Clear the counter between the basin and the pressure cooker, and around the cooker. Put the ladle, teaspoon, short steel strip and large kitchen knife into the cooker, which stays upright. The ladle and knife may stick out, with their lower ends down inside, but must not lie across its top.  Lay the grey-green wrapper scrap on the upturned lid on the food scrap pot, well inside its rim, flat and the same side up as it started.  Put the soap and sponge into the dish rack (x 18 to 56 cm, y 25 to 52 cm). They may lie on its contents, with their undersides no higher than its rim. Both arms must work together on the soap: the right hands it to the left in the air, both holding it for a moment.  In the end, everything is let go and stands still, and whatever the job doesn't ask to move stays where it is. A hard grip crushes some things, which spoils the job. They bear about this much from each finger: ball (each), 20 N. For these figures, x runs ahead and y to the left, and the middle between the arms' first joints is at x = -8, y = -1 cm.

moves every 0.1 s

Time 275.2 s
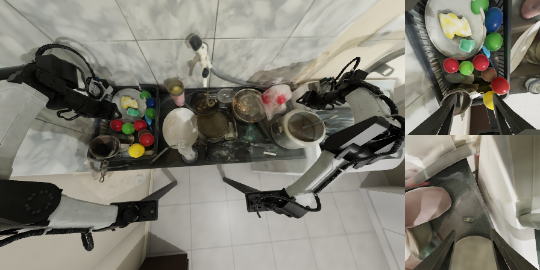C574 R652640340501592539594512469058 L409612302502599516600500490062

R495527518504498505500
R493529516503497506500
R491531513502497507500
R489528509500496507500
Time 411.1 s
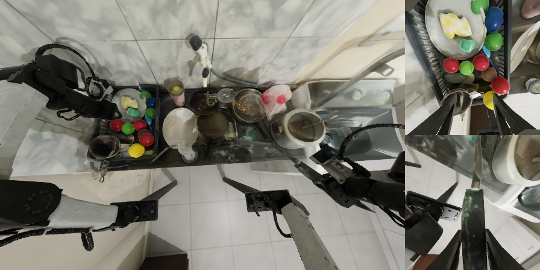C574 R610597239512599511583484554040 L409612302501599515600500490063

R513471509499474493490
R515471512500479493490
R517471516501488494490
R519471518502495495490
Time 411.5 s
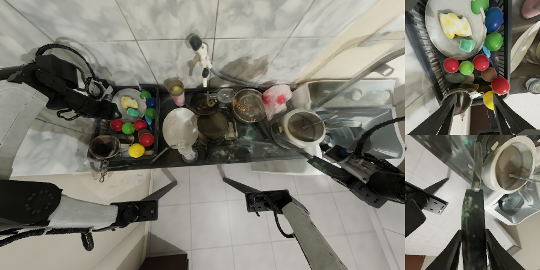C574 R616587245520597517568474568040 L409612302501599515600500490063

R520474520502502497490
R520477520503507498490
R521484519501511500490
R522488519500515501490
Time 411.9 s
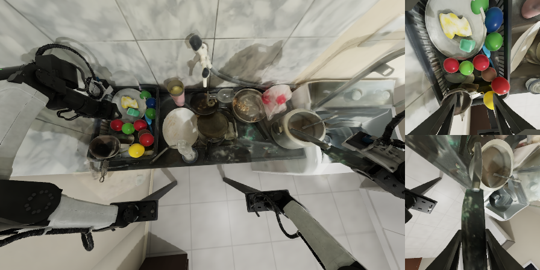C574 R623578252525595520569468565040 L409612302501599515600500490063

R525495520498518502490
R526501520496520503490
R524509521495520504490
R523514522493521505490
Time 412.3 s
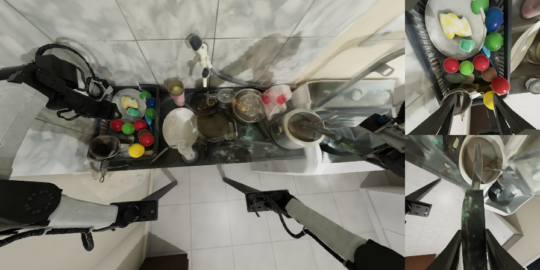C574 R632578260526596513579471554040 L409612302501599515600500490063

R519522523493520507490
R517526525492519507490
R511534526493517509490
R508537528493516510490
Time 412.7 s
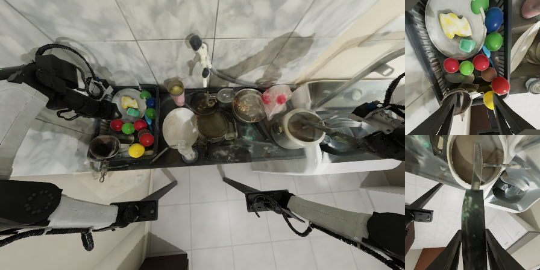C574 R637586269520598501588481544040 L409612302501599515600500490063

R503541529495513511490
R500542532497511511490
R496542528497509510490
R493542526497507510490
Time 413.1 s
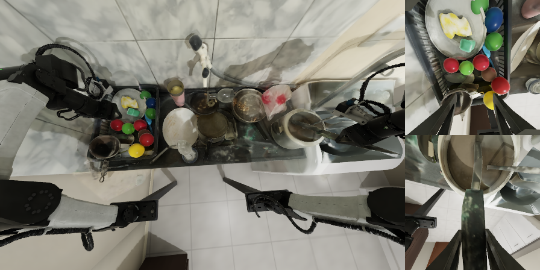C574 R639598276513599493592490538040 L409612302501599515600500490063

R491541519496506510490
R489541512495505510490
R489540506494505510490
R487540503494504510490
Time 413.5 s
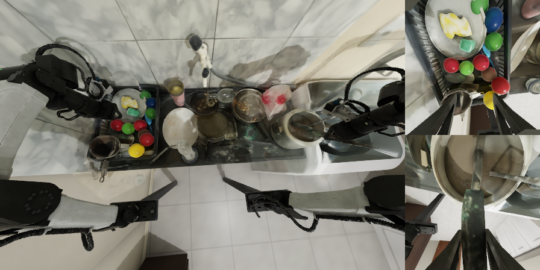C574 R639607280509599490593495536040 L409612302501599515600500490063

R488538504495504509490
R488537505496503508490
R485533501496502508490
R483531497495502509490
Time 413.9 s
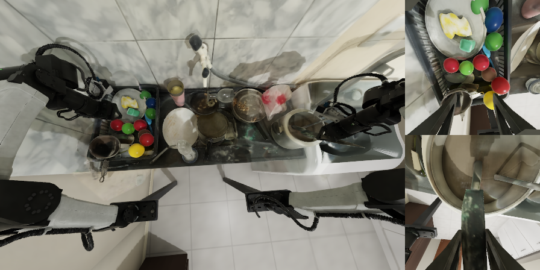C574 R638614281507599488593498536040 L409612302501599515600500490063

R484524495495502508490
R486519496495502508490
R488516497496503507490
R488516496496503507490
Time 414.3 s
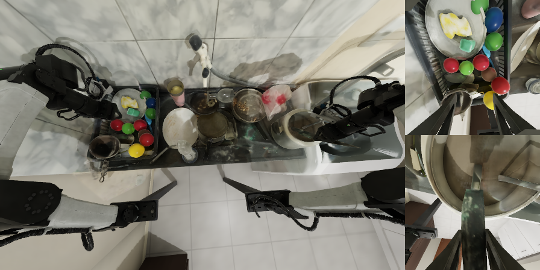C574 R637615281506599487593499536040 L409612302501599515600500490063

R488515496496503507490
R488515496496502507490
R489513496496502506490
R491508496497501505490
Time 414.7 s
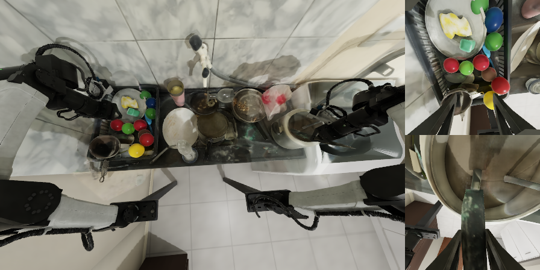C574 R636618281503599485594502534040 L409612302501599515600500490063

R493504497498501503490
R494504497498500503490
R494503497498499503490
R495503497498499503490
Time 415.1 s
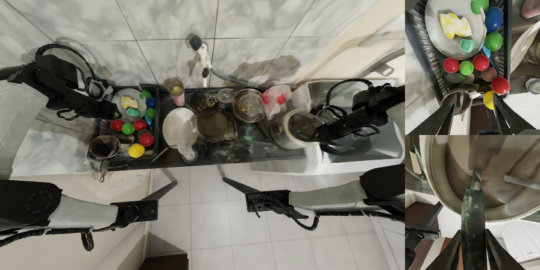C574 R636618281503599485594503533040 L409612302501599515600500490063

R495503497498499503490
R495503497498499503490
R495503497498499503490
R495503497499499503490
R496502498499499502522
R496502498499499502522
R496502498499499502519
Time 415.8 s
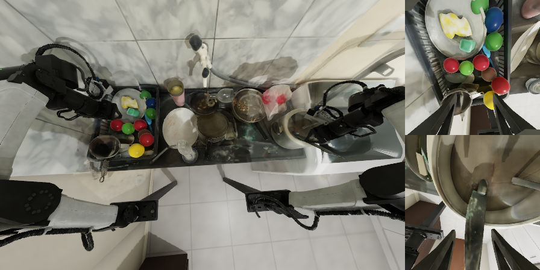C574 R633620281498599483594508533060 L409612302501599515600500490063

R504496499
R508493499501500496500
R509493499501500496500
R509493499501500496500
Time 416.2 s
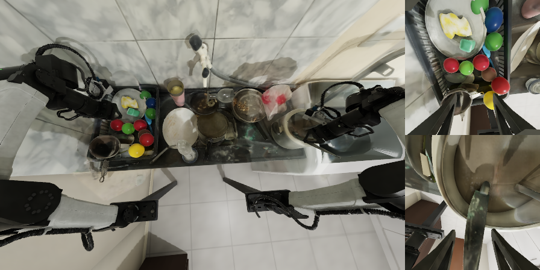C574 R632621281497598483594509534060 L409612302501599515600500490063

R508493499501500496500
R507481500501500496500
R506469500501500497500
R506458500502501496500
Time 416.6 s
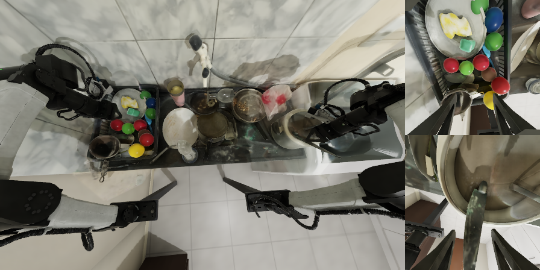C574 R633616282498599484594507534060 L409612302501599515600500490063

R503454498501501497500
R497458493503505496500
R493462491506508494500
R483476491511518491500
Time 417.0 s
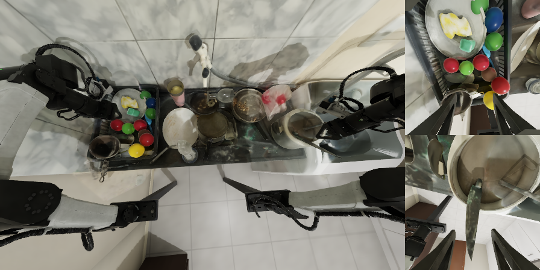C574 R633605281501599488595503531060 L409612302501599515600500490063

R477486492517527489500
R469508497523537486491
R468523507530544483491
R472535514536550481490
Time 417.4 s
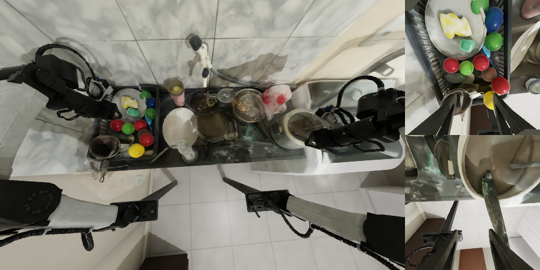C574 R618610272509600499600491503051 L409612302501599515600500490063

R480539520540554479494
R488541524543556479492
R493541526546556480495
R497542526549557481495
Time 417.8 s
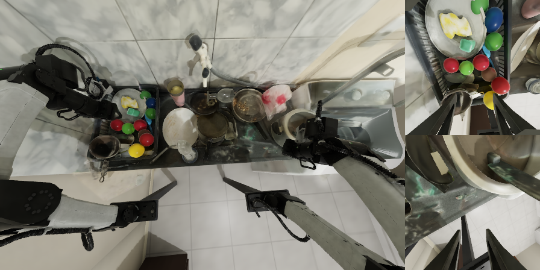C574 R607629267530595514588478458042 L409612302501599515600500490063

R498540526551557482500
R500537528554556483500
R500537529556554485500
R501532528555549487500
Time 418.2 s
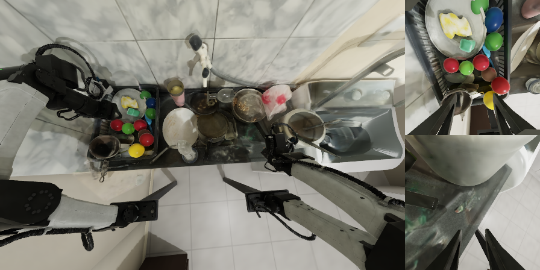C574 R603648267554581522558483420040 L409612302501599515600500490063

R501525529554544489500
R502513530550536492500
R502507527544528493500
R502496525535519495500
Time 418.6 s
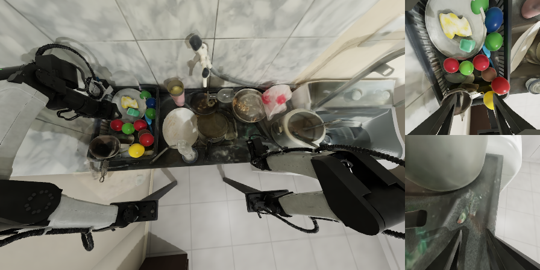C574 R602658269568568527531506405040 L409612302501599515600500490063

R501491523527512497500
R502488519520508497500
R502490514515505497500
R502491512512504497500
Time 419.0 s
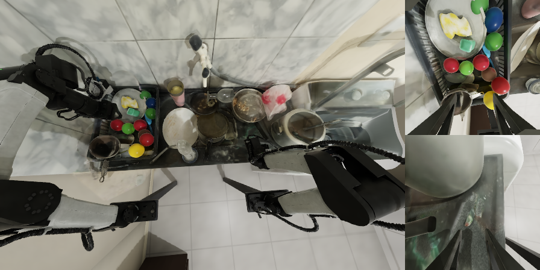C574 R602657272570565530524518405040 L409612302501599515600500490063

R502492510510503497500
R502494508508502497500
R501496506505501497500
R501498503503500498500
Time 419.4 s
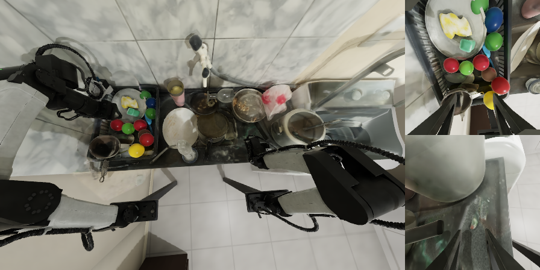C574 R603656274572560533523525406040 L409612302501599515600500490063

hold
hold
hold
R500501498
